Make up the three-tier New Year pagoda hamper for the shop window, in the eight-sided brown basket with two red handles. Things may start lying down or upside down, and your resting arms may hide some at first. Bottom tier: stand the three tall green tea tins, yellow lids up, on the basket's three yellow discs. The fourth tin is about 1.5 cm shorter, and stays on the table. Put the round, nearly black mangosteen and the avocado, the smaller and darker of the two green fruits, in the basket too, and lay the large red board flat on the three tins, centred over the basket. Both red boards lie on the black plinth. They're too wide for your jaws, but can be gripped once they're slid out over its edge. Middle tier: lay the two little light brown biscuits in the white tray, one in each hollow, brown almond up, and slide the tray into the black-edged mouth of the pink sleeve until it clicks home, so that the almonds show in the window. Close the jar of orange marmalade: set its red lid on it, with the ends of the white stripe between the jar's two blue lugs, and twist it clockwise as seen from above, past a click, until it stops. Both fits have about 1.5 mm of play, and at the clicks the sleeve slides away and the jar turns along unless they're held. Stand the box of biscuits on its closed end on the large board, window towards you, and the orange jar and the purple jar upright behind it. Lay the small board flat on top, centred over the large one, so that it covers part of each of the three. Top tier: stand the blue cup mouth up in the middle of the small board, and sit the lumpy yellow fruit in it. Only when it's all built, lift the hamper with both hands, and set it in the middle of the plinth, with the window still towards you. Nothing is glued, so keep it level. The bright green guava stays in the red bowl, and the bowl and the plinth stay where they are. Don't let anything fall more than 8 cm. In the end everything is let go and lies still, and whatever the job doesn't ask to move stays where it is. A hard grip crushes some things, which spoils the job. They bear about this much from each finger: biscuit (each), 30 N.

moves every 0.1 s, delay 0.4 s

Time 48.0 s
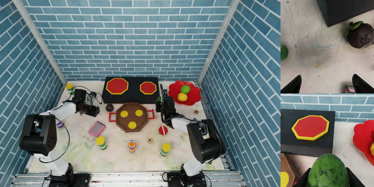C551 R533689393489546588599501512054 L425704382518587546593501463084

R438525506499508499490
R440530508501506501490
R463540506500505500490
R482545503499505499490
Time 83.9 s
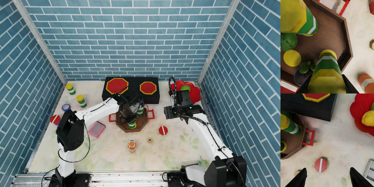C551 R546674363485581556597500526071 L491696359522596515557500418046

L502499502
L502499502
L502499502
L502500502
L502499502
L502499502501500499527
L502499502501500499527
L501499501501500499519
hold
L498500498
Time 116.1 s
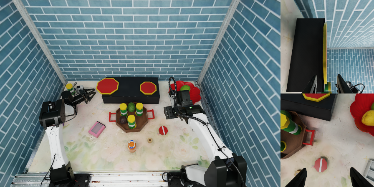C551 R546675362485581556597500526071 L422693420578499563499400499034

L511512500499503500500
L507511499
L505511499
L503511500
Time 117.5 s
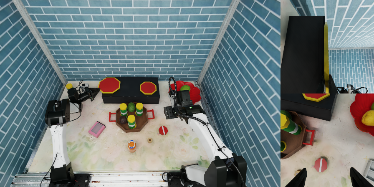C551 R546675362485581556597500526071 L429695425579499562499400499006

L500484498497500499495
L499480499
L499477499498500499495
L499477499500500500495
L499477499
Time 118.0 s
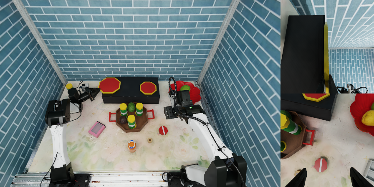C551 R546675362485581556597500526071 L429695425579499561499400499006

L499478499
L499478499
L499478499
L499478499
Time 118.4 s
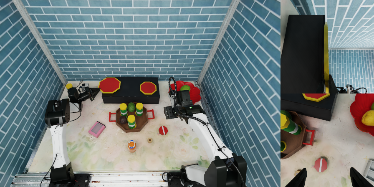C551 R546675362485581556597500526071 L429694425579500561499400501006

L499480499
L500486498
L500495498
L499503499
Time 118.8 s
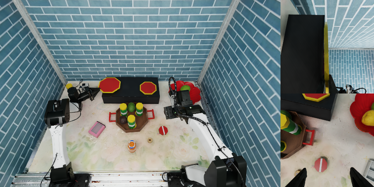C551 R546675362485581556597500526071 L429694425579500561499400502006

L499505499
L499504500
L499503500
L499503500
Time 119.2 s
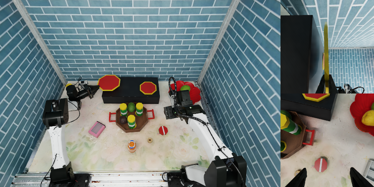C551 R546675362485581556597500526071 L429687425579499561499400499006

L500503500
L500503500
L500503501
L499502501
L500502501
L500502501
L500502500
L499502501
L499502501
L500502500
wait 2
L500502500
L501488499
L503474497
L516463481504503500495
L530452464509504500495
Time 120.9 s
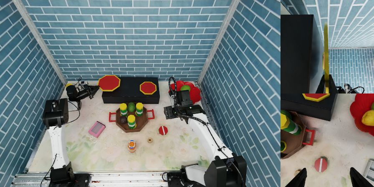C551 R546675362485581556597500526072 L429688425579499561499400499006

L546450448510506500495
L556452441510507500495
L557460439509507500495
L553468440507505499495
L549474442505504499495
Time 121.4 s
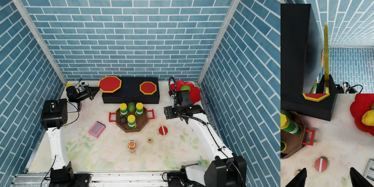C551 R546675362485581556597500526072 L434684418581499559499400501006

L549477443505503499495
L548477443505503498495
L548478443506504498495
L537492454505503498495
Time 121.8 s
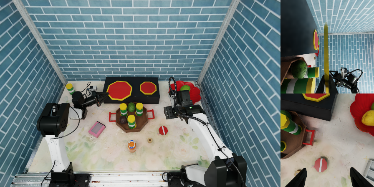C551 R546675362485581556597500526072 L454677397587498550499400498006

L527504466503503499495
L512514485500500500495
L503519496498498501495
L499516503498497501495
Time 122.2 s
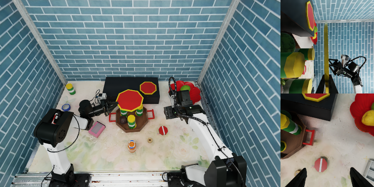C551 R546675362485581556597500526072 L472675376591497541498400498006

L498510502499497500495
L498502501
L498498501
L498499501
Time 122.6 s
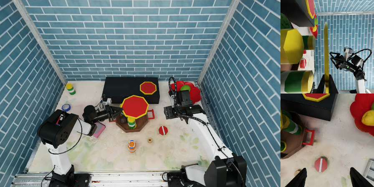C551 R546675362485581556597500526072 L477680369593498538498400499006

L498500501
hold
hold
hold
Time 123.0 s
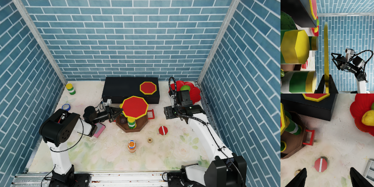C551 R546675362485581556597500526072 L477681370592498539498400499006

hold
hold
hold
L493498497500502500495
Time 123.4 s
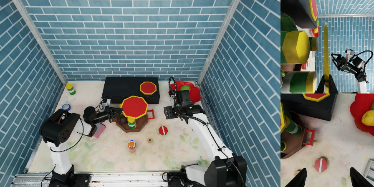C551 R546675362485581556597500526072 L477681370592498540498400499006

L486495495501504500495
L484498497501502500495
L484500500502500500495
L492498499
L497497498
L499498498
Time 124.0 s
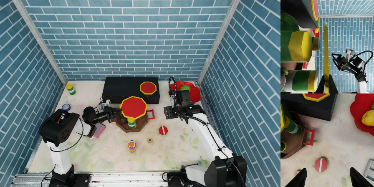C551 R546675362485581556597500526072 L475682370592499540499400500006

L499499498
L499499498
L499500498
hold
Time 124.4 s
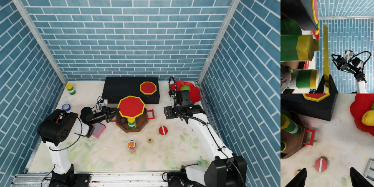C551 R546675362485581556597500526072 L472682370591498541498400499006

hold
hold
hold
hold
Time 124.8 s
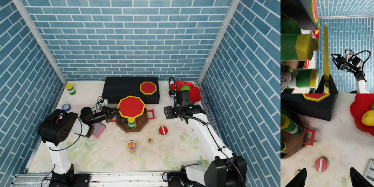C551 R546675362485581556597500526072 L472682370591498541498400499006

hold
hold
L499504502501499500495
L499508502503497500495
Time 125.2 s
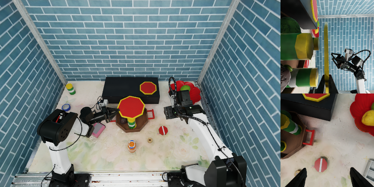C551 R546675362485581556597500526072 L472681370592498540498400498006

L499514501501498500495
L500516499
L500512499500499500495
L501507500
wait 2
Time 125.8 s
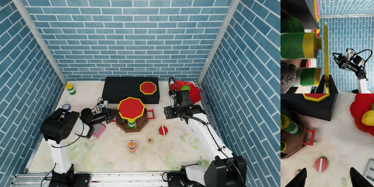C551 R546675362485581556597500526072 L472685369592498540498400498006

hold
hold
hold
hold
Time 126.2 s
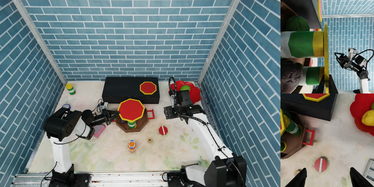C551 R546675362485581556597500526072 L471688369592498540498400499006

hold
hold
hold
hold
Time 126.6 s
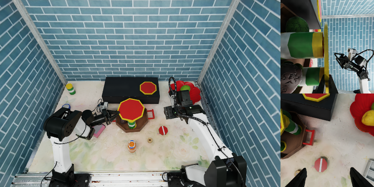C551 R546675362485581556597500526072 L471688369591498540498400498006

hold
L500500500500501500540
L500500500500501500540
L500500500499501500527
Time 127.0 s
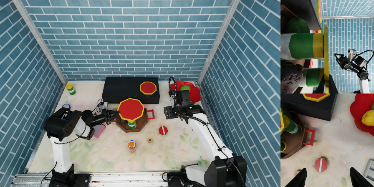C551 R546675362485581556597500526072 L471688369591498541498400498006

hold
hold
hold
hold
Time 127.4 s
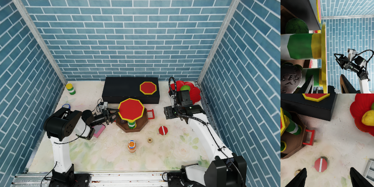C551 R546675362485581556597500526072 L471687369591497541498400497044

R502485505503505499507 L498500496499502500500
R506470509506511497507 L495498491500504500500
R495467531511514497500 L489498487500505500500
R483472551515515497500 L483498485500504500500
R471491565513515497500 L478499483499503501500
R467500572513516497500 L477497482500503500500
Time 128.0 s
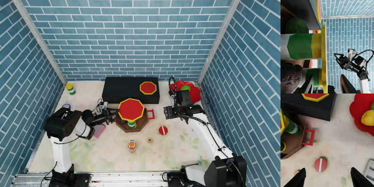C551 R547673363486581557597499524076 L471687369591497540498400497045

R465500574514516497500 L473500486497500501500
R465496574515515497500 L470506490494496502500
R465496573515515497500 L461496497496488506500
R465498572515514496500 L455486503498482510500
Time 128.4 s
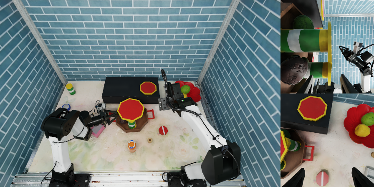C551 R541668374494577564599494516078 L467689367592499538499400500045

R467503565512513495500 L451478505503477515500
R470509558509512494500 L450482505504474518500
R473508552508511495500 L447495508502472522540
R475509547508511496500 L444502512501470525539
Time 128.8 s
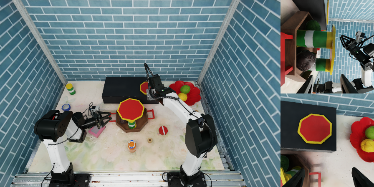C551 R527673396505571570599488505078 L458691365590503543501400506045

R481515538507508498500 L440509512499469528520
R484522531506505499500 L438511511498470531500
R492531516502502499500 L437511507495472534500
R494532509500500500500 L436511502494473535500
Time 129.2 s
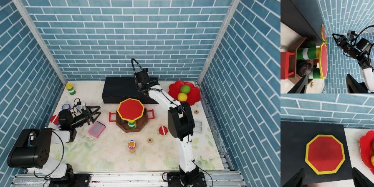C551 R513678419515563576598484494078 L441678368574510566517402496073

R496520504 L436511492491475537500
R497512502 L436512484488477537500
R498510502 L437510475485479538500
R498510501 L439508469483481538500
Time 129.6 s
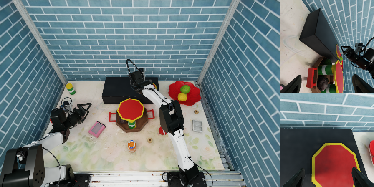C551 R508685428518561577598483490078 L425678372546527584544410505083

R498511501 L441507463481483538500
R498510500 L441507460479484537500
R498510500 L442511461475487536500
R499509500 L443514463473488534500
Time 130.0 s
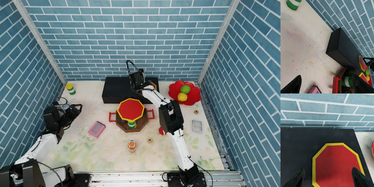C551 R508687428518560578598483490078 L410679369519543588566428521083

R499506500 L446509474476490530500
R499502500 L449504484481491527500
L460511493486494519500
L470518499491496512500
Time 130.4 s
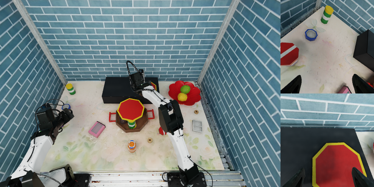C551 R508688428518560578598483490078 L392681360484560578582464544083

L480521502494497507500
L486520503497498504500
L490513501499498503500
L493507498500498502500
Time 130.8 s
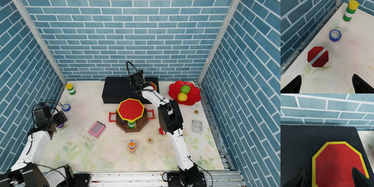C551 R508690429518560578598483490078 L379686356466569564584492554083

L494502497500498502500
L495502496
L495502496
L495502496
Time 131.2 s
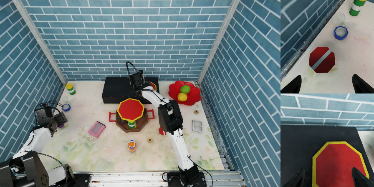C551 R507690428518560578598483490078 L376692357464571561584497554083

L496503496
L498503497
L499502498
hold
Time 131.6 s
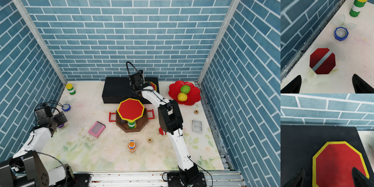C551 R507690428518560578598483490078 L376692358463570561584497554083

hold
hold
hold
R498505501502500501500
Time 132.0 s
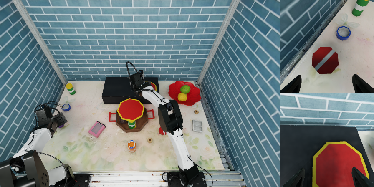C551 R507690428518560578598483490078 L375692357462570560583498555083

R497511503503500501500
R498518501
R499521499500500500500
R500518499
R501513499
R501510499
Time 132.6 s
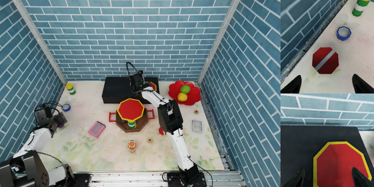C551 R507691429518559578598484490078 L375692357461570560583498555083

R501509499
R504505500
R507505500
R512505500
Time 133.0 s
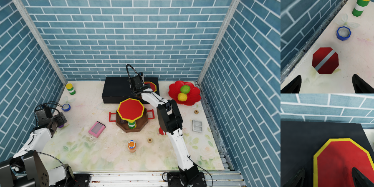C551 R507695428517559578598484490078 L375692357461570560583498555083

R517503500
R524503498499499499500
R533502498
R542503497497500497500
